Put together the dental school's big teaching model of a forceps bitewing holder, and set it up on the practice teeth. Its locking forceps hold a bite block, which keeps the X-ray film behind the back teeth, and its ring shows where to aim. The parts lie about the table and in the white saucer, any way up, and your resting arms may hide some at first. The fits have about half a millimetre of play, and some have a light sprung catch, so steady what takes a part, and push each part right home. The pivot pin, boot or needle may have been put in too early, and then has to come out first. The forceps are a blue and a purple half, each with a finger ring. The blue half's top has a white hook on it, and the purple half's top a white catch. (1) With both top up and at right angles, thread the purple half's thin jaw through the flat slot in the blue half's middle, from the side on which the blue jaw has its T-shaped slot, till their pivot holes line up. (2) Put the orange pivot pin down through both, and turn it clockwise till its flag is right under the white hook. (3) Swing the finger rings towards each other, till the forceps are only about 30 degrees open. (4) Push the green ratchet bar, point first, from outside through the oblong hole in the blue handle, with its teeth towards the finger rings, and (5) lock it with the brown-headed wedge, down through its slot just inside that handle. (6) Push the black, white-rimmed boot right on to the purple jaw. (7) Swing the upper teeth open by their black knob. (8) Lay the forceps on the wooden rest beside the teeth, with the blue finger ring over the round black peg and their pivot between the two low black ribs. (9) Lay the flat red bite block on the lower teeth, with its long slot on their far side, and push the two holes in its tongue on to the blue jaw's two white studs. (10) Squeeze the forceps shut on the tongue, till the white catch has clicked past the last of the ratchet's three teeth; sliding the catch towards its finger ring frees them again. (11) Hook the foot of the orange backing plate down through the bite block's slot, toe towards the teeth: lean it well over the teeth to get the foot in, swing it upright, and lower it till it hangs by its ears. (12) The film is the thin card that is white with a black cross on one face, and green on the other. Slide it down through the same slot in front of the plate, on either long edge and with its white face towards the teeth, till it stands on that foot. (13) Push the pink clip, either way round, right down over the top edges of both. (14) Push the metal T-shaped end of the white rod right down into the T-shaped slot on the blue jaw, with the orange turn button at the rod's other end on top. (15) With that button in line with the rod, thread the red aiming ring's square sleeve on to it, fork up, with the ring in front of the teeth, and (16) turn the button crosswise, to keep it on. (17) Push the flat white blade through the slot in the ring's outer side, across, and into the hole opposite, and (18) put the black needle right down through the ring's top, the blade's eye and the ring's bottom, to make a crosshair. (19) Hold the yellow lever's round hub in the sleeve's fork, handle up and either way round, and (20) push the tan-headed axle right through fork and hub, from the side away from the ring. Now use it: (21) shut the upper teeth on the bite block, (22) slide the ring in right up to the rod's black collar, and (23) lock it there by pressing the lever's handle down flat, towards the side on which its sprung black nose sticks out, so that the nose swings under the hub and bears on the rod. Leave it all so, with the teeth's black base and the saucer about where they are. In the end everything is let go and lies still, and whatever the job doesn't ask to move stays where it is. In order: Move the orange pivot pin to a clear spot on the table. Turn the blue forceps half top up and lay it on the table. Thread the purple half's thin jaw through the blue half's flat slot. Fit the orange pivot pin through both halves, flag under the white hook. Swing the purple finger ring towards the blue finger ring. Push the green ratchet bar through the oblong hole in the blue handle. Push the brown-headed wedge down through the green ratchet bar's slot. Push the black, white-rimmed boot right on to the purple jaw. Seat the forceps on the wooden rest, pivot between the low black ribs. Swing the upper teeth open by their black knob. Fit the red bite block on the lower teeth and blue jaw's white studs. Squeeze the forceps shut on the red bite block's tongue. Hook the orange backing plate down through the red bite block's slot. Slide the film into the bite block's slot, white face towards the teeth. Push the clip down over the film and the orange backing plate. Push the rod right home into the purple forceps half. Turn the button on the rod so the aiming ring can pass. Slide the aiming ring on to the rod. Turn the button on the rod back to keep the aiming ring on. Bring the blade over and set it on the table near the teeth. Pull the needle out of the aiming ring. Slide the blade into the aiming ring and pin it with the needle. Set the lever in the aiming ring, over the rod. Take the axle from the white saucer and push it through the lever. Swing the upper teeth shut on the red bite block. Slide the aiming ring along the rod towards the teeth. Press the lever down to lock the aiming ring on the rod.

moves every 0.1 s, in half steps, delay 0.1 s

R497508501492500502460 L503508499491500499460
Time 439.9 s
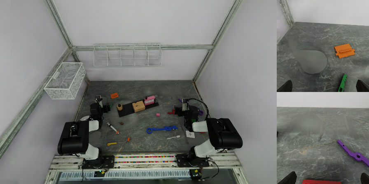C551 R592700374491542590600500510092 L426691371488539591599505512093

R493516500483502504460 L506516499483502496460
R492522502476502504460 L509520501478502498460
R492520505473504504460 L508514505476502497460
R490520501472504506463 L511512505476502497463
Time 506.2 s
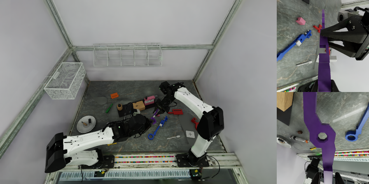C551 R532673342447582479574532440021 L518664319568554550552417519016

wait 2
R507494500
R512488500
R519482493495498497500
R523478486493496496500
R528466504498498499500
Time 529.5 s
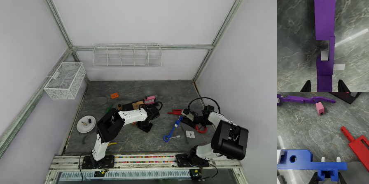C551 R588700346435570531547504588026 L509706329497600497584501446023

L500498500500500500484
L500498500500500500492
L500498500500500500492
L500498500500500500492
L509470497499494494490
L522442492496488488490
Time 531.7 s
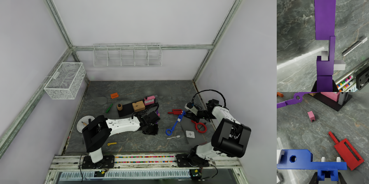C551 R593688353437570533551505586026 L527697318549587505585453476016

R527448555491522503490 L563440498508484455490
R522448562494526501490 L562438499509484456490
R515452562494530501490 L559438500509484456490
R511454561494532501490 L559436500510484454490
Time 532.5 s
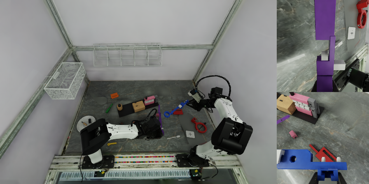C551 R596675368447572545571509570026 L537696313569572513573433486016

R492456557509536497490 L556430502510482454490
R491460551512538496490 L556430502510482454490
R489470547509540497490 L554432504510482454490
R488478545509542497490 L552434505510482454490
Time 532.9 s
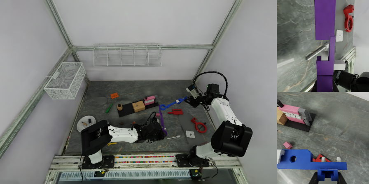C551 R593671373455572553581508559026 L542694310577561519563423489016

R488478545511542498490 L550440504508482455490
R470486535513542499490 L550454496506482457490
R452494526513540499490 L551464490506482457490
R448494521514536500490 L548466488504482460490
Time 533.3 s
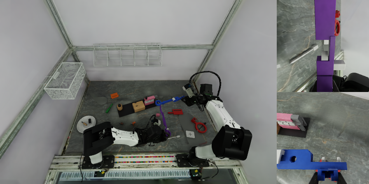C551 R585674373464574557589508546026 L547693308583550525553416492016

R455496519517534499490 L543462492506484461490
R463500517517532499490 L542456498506484461490
R460504510519530500490 L540456497506484461490
R454504509519528500490 L539460494505484463490
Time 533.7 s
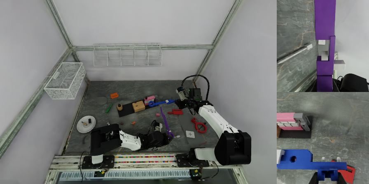C551 R575680369471576559593507537026 L552695305586541530545411494016

R457506504521524501490 L538456496504484460490
R462506500521520501490 L539448499504482457490
R468506498521518501490 L538442503505480456490
R470500502519514503490 L537438502505482456490
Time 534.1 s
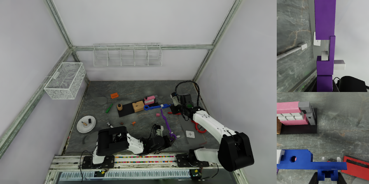C551 R567688363476577559595505532026 L556697303588533535536407496016

R476492511521512504490 L536432504505484458490
R484478521521510504490 L543428504504484453490
R491472525520508506490 L549422501506484449490
R494470527518508505490 L550422496506484447490
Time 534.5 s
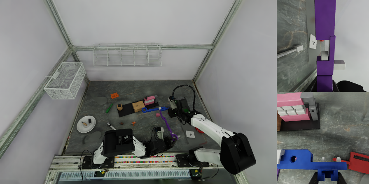C551 R565690361478576561595504530026 L560698303588523542527404498016

R493470526518506505490 L539426494506488454490
R493470526517504504490 L526432505504490460490
R493470526517504504490 L519440515504490464490
R494470525517504504490 L519450519503490469490
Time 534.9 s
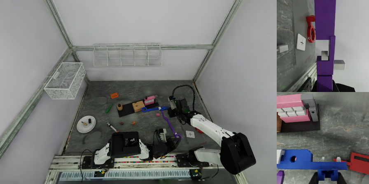C551 R565690361478575562596505529026 L565695301588512545515401497016

R496474521514504504490 L516458515503492473490
R497480515509502504490 L514462516502494475490
R499488509 L513462518501494477490
R500496504 L512462515502494478490
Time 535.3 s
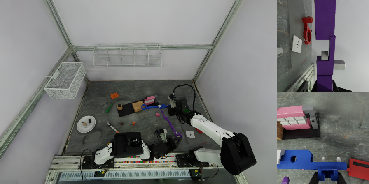C551 R564687364477571567596505528026 L566696303588508547511401497016

L510460511503494481490
L507460507502496482490
L507460507502496482490
L508460505502496482490
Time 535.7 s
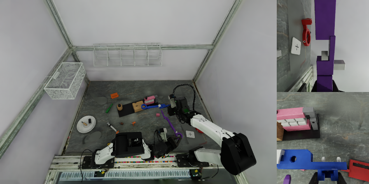C551 R564687364477571567596505528026 L567696303587507548510401497016

L508460505502496482490
L507466504503498485490
L503480502501498491490
L500492500
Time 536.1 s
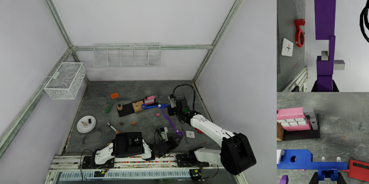C551 R564687364477571567596505528026 L568692304587501549503400497016

hold
hold
hold
hold
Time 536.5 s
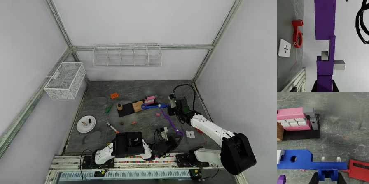C551 R564687364477570567596505528026 L568691304587500550502400497016

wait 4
L501504503502502501490
L501504506503504502490
L501504503
hold
hold
hold
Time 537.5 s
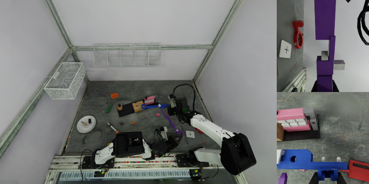C551 R564687364477571567596505528026 L568692305587500550502400497016

hold
hold
hold
hold
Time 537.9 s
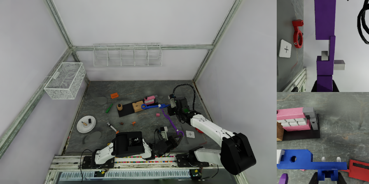C551 R564687364477571567596505528026 L568692305587500549503400495016

hold
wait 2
L500502504
L498502506498498499490
L498502506
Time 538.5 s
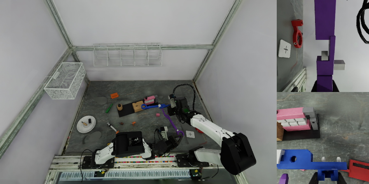C551 R564687364477571567596505528026 L568692305587500549503400495016

hold
L500498504
L499498509
L497498512
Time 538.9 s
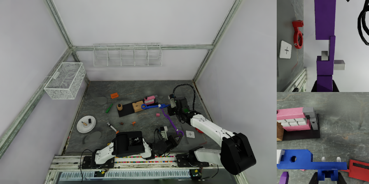C551 R564687364477571567596505528026 L568692306587500549503400495016

L497498515
L497498512
L498498511
L496498509
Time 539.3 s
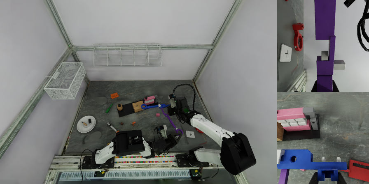C551 R564687364477571567596505528026 L567692308587500550503400495016

L495498511
L496498509
L498498503
hold
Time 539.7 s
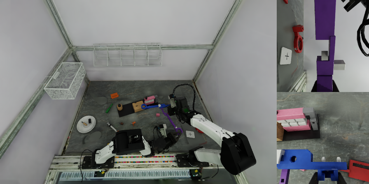C551 R564687364477571567596505528026 L567692310587500550503400495016

L498498496
hold
hold
hold
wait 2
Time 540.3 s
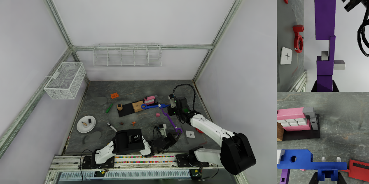C551 R564687364477571567596505528026 L567692310587500549503400495016

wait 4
L498496511498502499490
L497496519
L495496530
L491496540
L489496543
L490496538
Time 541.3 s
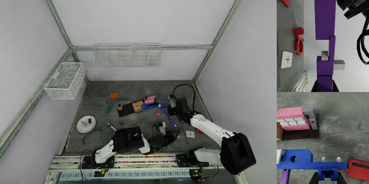C551 R564687364478571567596504528026 L565692315587500549502400496016

L491496537
L491498537
L492498535
L491498532
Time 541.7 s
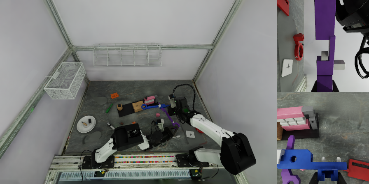C551 R564687364478571567596504528026 L564692321587499549502400496016

L493498526
L496498521
L495498518
L495500518
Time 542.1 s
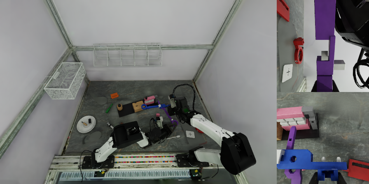C551 R564687364478571567596504528026 L563692325587499549501400496016

L495500518
L497500519
L497500515
L498500511
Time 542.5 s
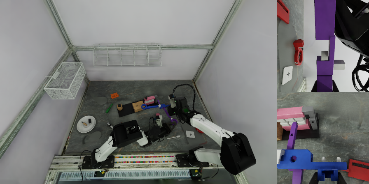C551 R564687364478571567596504528026 L562692327588499548501400496016

L500500507
L500500507
L500500507
L500500507
L501500506
hold
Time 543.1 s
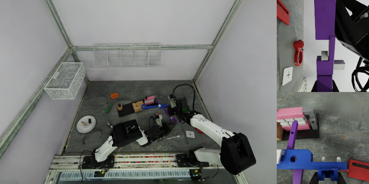C551 R564687364478571567596504528026 L562692327588499548501400496016

hold
hold
hold
hold
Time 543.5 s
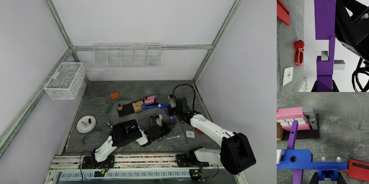C551 R564687364478571567596504528026 L562692327588500548502400496016

L502500501502498501519
L500500500502498501519
L500498500501498498515
R502502497 L500494500
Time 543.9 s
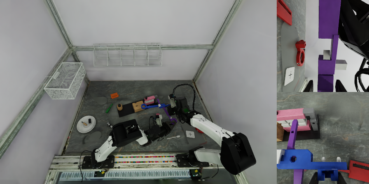C551 R564687364477570567596505528026 L562692328588502548503400497033

R503502495 L501494498
R503502495 L501494498
R505504496 L492490495
R502506497 L483490489
R502506497 L482492491
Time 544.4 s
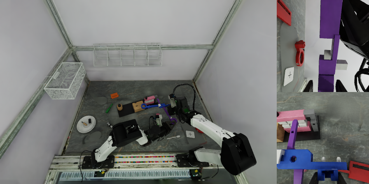C551 R564686364477570568596505528026 L562692328587500549502400497033

R502506497 L477496488
R504506498 L477492488
R504506498 L475492487
R503504499 L476492485
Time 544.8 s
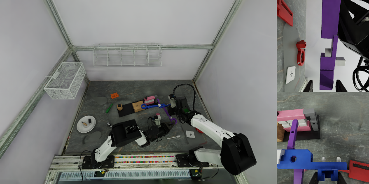C551 R564687364477570567596505528026 L559693327587501549503400497033

R501504498 L484490488
L485492486
L484494485
L485496483
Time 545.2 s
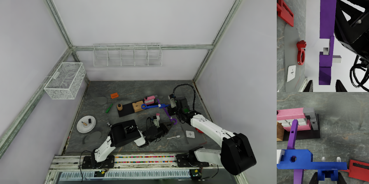C551 R564687364477571567596505528026 L557692326587500549502400497033

L488496485
L493492488
L495492490
L495494490
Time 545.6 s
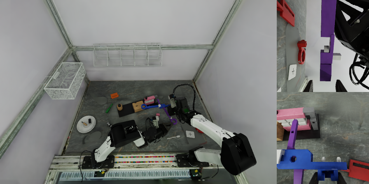C551 R564687364477571567596505528026 L556693326587500549502400497033

L495494490
L495494492
L498496496
hold
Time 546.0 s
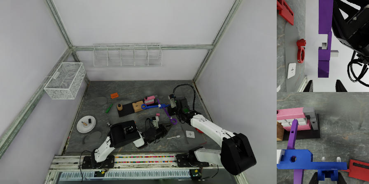C551 R564687364477571567596505528026 L556692324587499549501400497033

hold
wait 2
R524482499497508498490 L481500488502502501500
R549464498495514497490 L464498475
R549458498495514497490 L463494472503504499500
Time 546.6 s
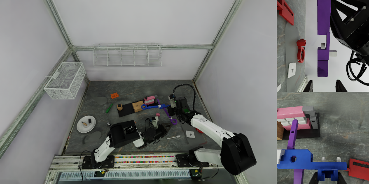C551 R566688363479573565596504526026 L552693323587501549503400497033

R561446513504520500490 L464498475504510505500
R568450520509522501490 L462508478504514512500
R571460522511524502490 L458518480503516518500
R575466520509524501490 L462514492503518521505
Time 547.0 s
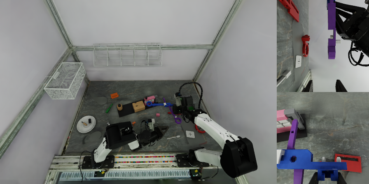C551 R577684364488573567599504513026 L545693318589504545507400495033

R577470521509526501490 L463514505503520525505
R574472519509524501490 L467518510503520525500
R565476518509522501490 L475530503501522529500
R557478518509518501490 L480544494500526533500
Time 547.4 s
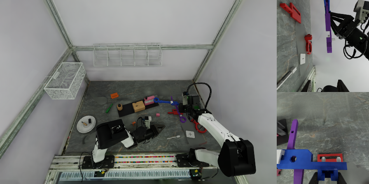C551 R589684365497573568600504499026 L539690321591509540514401491038

R556482520509518501490 L480552490498528537500
R558486521507518500490 L478550490498528537500
R538486519507512500490 L474552485498528537500
R520484517507506500490 L471558482497530538500
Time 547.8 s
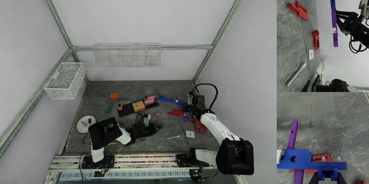C551 R598685365504574567599504489026 L535692322593521530526404487038

R505478518510502499490 L468562479496532540500
R504478517510500499490 L466564478493532541500
R504478517510500499490 L462552490495534542500
R502480515507500500490 L458538499499534542500
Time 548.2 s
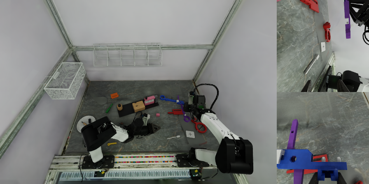C551 R598684366505573568599504489026 L529697322591537519540410483038

R503480514507500500490 L455526507501536543500
R502482511 L451526502501540543500
R502486508 L448534495499542547500
R500492504 L444540490496542550500
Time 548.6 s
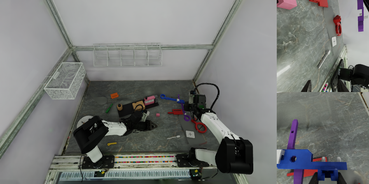C551 R598682367505571570599504489026 L523696328585552509552419472038

R499496502 L443536489496542550500
L442532491495542549500
L439532494495542549500
L438540493493540552500
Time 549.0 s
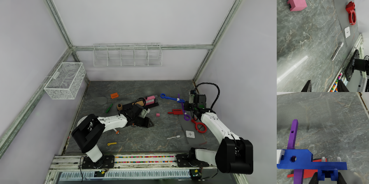C551 R598682367505571570599504489026 L517694333574567499561433458038

L434546491490540553500
L433546490492538554500
L431542496492536554500
L432538499493534555500
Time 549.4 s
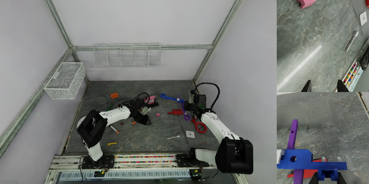C551 R598682367505571570599504489026 L513694337557581490564448444038

L430538502493534555500
L428536501493534555500
L425536502492534557500
L425532502492532557500
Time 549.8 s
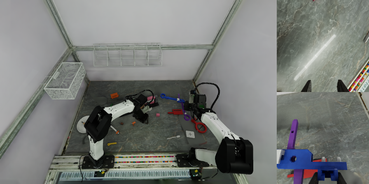C551 R598682367505571570599504489026 L508695341537592486563464431038

L426530505494532558500
L424530504494532558500
L429528504493532555500
L431528503492530554500
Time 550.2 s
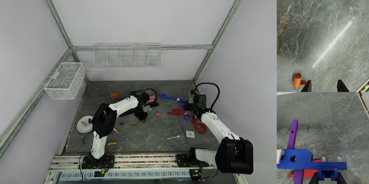C551 R598682367505571570599504489026 L503696347514598487558481421038

L444522495489522543500
L449520491490520541500
L453518489490518538500
L458518492491518537500
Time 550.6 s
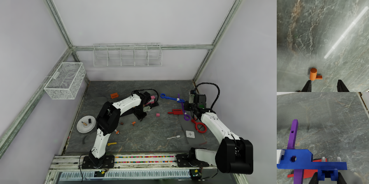C551 R598682367505571570599504489026 L500697350498599490551492414038

L463516488489514531500
L461516487488512530500
L463516488488512530500
L463516491489512531500
